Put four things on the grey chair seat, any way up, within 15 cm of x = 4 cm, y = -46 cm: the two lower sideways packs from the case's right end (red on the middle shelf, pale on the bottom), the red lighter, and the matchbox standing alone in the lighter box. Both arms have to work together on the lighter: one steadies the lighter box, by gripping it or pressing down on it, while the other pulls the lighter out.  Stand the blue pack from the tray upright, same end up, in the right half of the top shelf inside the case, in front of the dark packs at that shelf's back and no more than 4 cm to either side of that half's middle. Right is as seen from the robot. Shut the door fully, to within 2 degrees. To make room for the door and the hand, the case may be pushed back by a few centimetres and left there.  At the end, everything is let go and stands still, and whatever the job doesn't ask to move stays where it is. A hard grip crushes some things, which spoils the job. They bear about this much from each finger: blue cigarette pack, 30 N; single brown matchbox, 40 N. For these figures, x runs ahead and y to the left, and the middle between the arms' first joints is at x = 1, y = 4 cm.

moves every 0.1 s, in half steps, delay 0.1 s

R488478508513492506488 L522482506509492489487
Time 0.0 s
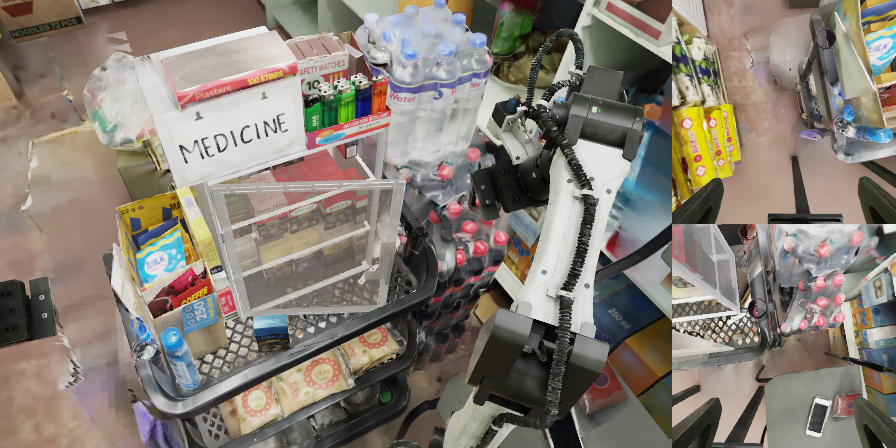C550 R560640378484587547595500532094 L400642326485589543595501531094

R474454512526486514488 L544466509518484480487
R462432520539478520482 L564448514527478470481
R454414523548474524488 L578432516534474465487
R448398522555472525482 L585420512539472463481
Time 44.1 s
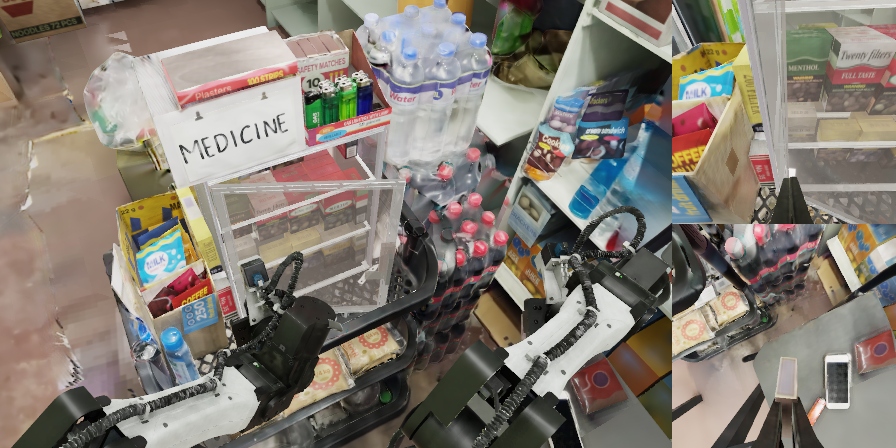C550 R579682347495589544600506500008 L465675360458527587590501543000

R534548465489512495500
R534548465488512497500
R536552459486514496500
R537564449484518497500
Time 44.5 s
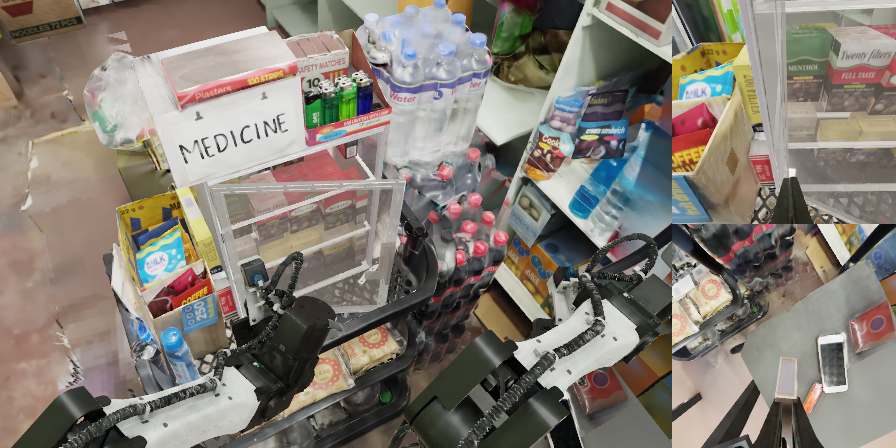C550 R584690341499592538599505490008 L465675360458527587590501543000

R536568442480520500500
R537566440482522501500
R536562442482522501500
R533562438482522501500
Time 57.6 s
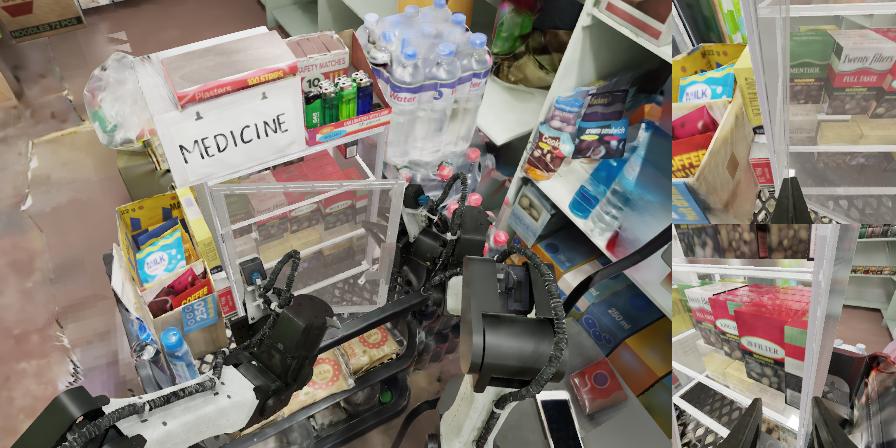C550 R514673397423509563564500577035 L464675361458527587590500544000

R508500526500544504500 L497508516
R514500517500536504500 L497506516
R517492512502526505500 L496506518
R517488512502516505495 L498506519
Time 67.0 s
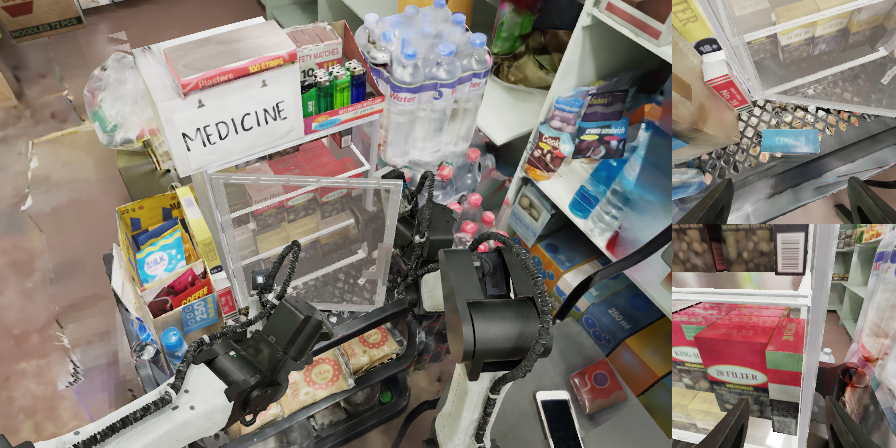C550 R510672409441504581581500559054 L473683346490570571599501513080

R498514534494510499500
R501514531494510499500
R501514531495510497500
R499512530495508497500
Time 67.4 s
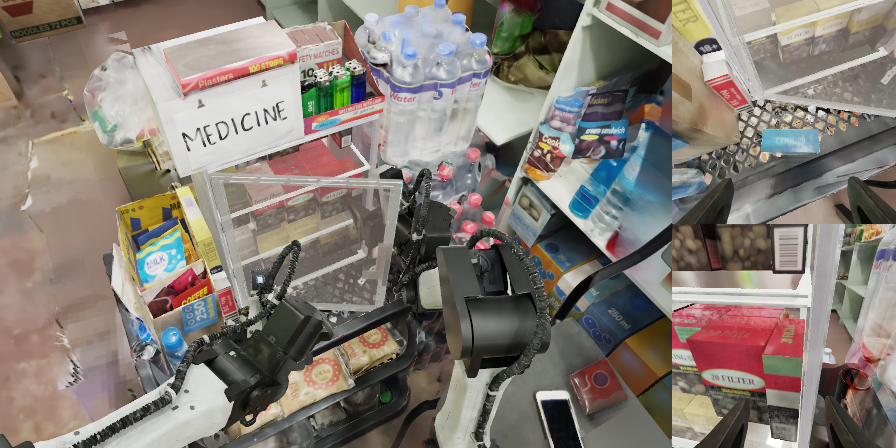C550 R510672410442504581581500558054 L473683346490570571599501513080

R500514529496508498500
R501514522496508498500
R503512512496506498500
R501504507
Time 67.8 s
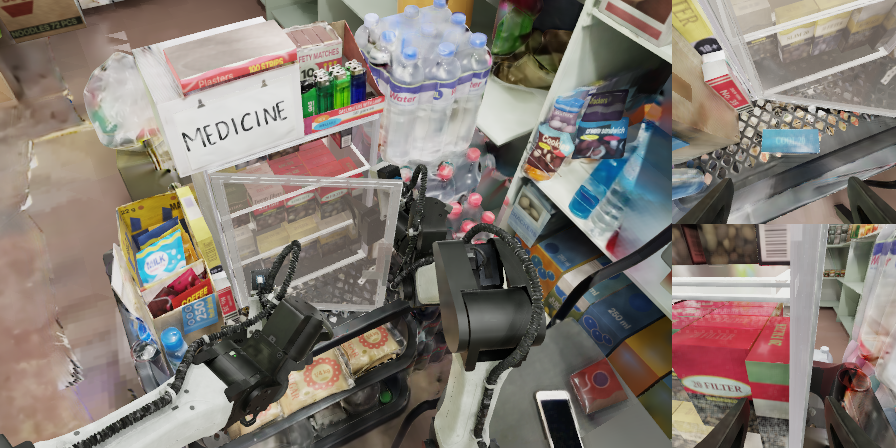C550 R509674413444506582583501556054 L473683346490570571599501513080

R500496504
hold
hold
hold
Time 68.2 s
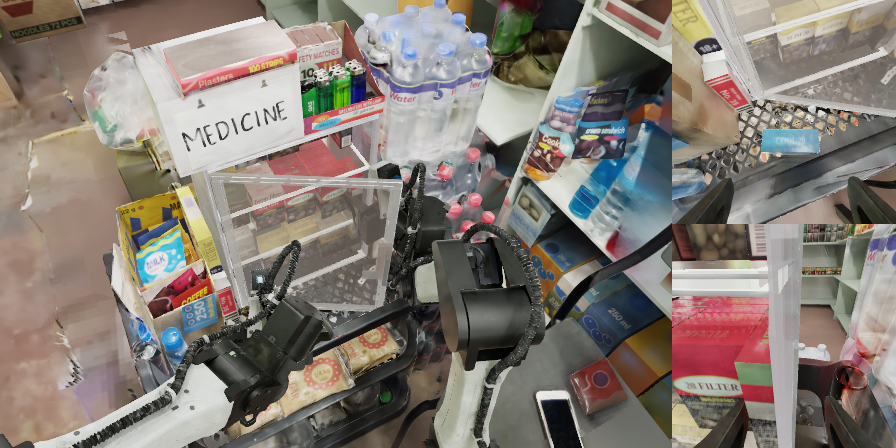C550 R510674414445507583584501555054 L473683346490570571599501513080

R509498504502510501495
R518498508500520500495
R516498508502520501494
R514498504502514501494
R515498500502510501494
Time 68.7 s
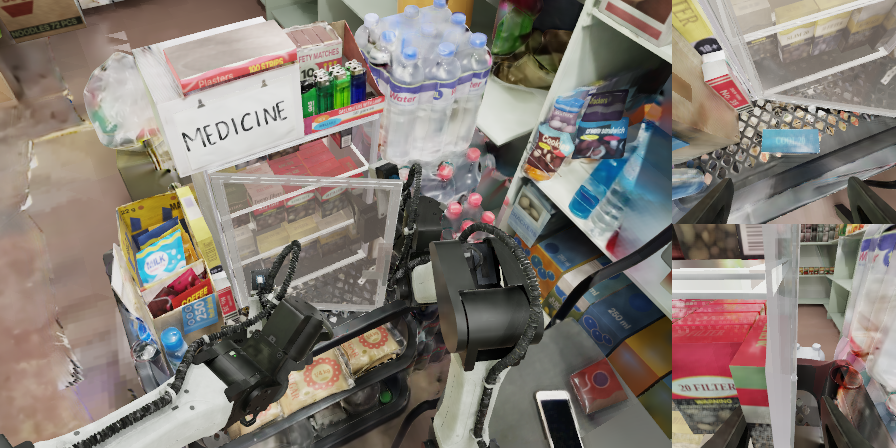C550 R510674415449507586586501551047 L473683346490570571599501513080

R518498499502508501494
R520498500502508501494
R518498499502508501494
R519494498502508501494
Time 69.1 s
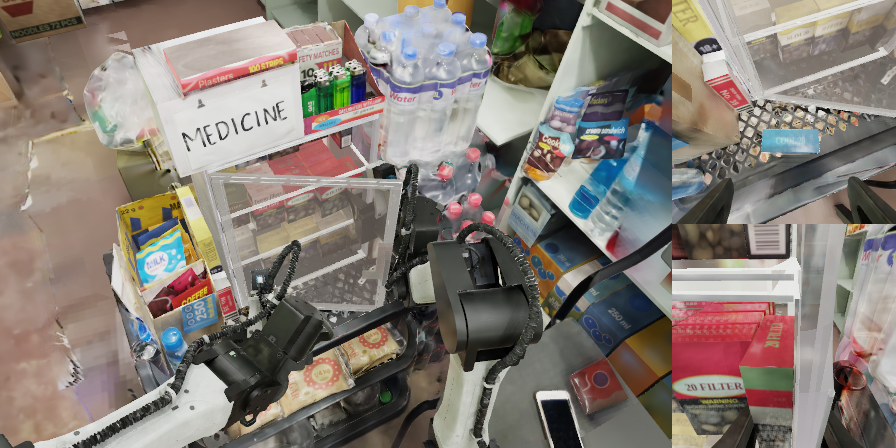C550 R509674414449507586586501551038 L473683346490570571599501513080

R521492497502508501495
R527490490500508500500
R531488486500510500500
R535488476500508500500
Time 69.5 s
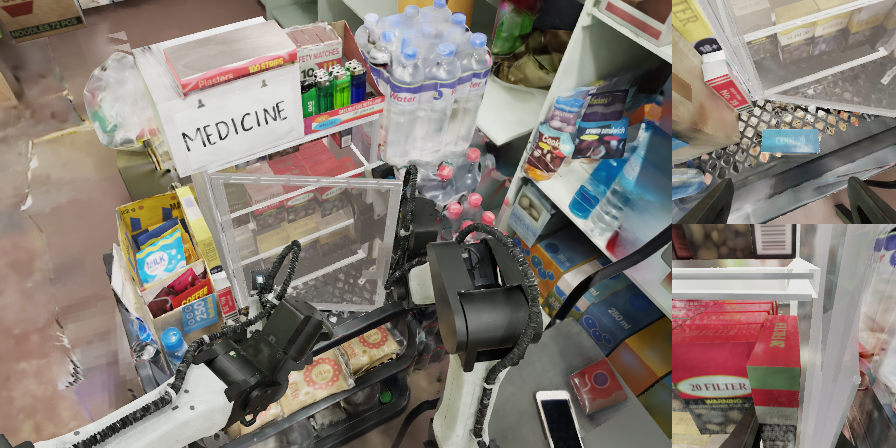C550 R508674414449507586586501551033 L473683346490570571599501513080

R537488473502508501500
R537488473502506501500
R536488475502506501500
R533486482502506501500
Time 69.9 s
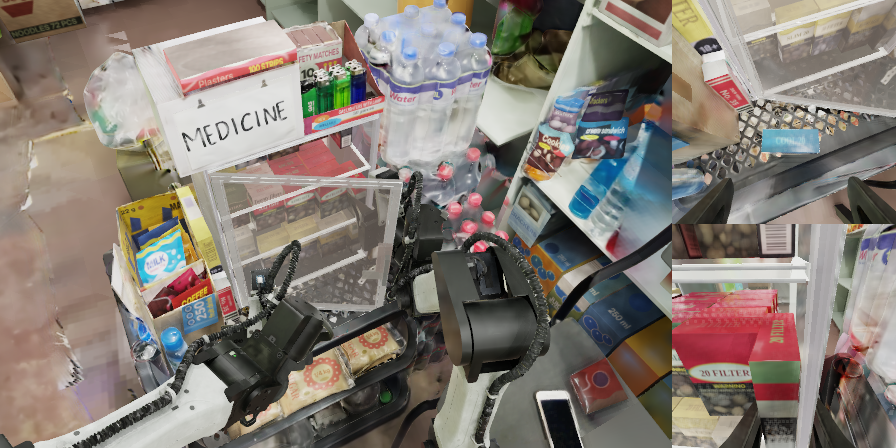C550 R510674410449508586586501551033 L473683346490570571599501513080

R532486484502506501500
R532490484504506500500
R530490487504506500500
R530494487504508500500
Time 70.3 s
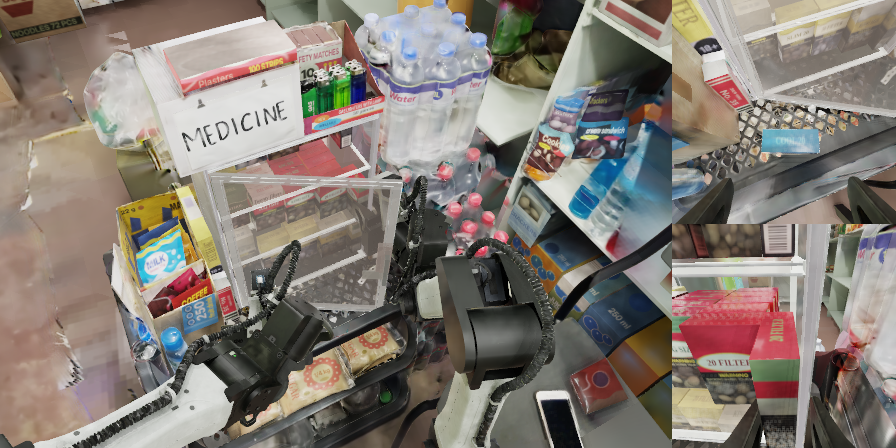C550 R512674408449508586586501551033 L473683346490570571599501513080

R530498487502508501500
R529498489502508501500
R526496492502506501500
R524494496502506501500
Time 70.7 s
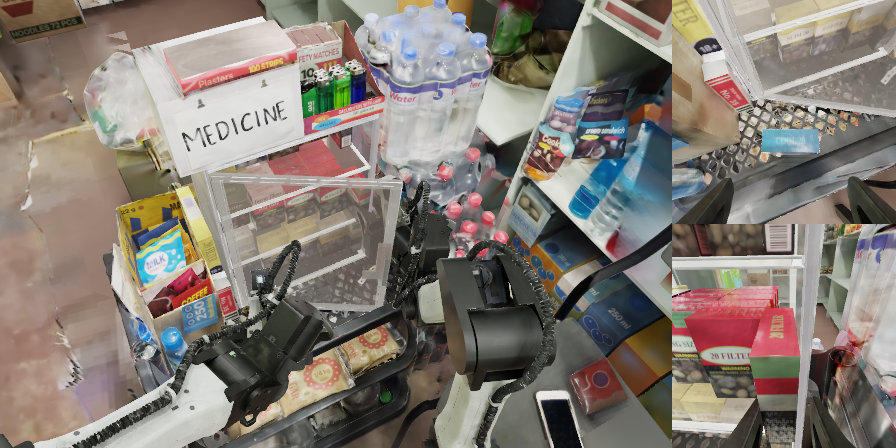C550 R512674406450507586586501550033 L473683346490570571599501513080

R524494496502506501500
R524494496502506501500
R524494496502506501500
R522494499500506500500
